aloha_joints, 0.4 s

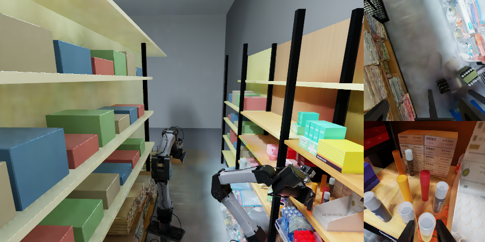R joints -106 42 66 -56 -51 -26, 80 -439 84, 60 -72 -33, -77 -64 -1, 30. L joints 13 76 99 -85 6 12, 270 278 43, 47 1 -88, 0 -100 -1, 92. Camera -841 -213 574, 91 37 -21, 38 -93 0
[0.229, 1.325, 1.735, -1.488, 0.106, 0.206, 1.00, -1.856, 0.731, 1.143, -0.976, -0.890, -0.461, 0.33]

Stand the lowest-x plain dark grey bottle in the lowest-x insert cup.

[0.229, 1.325, 1.735, -1.488, 0.106, 0.206, 1.00, -1.856, 0.731, 1.143, -0.968, -0.884, -0.460, 0.33]
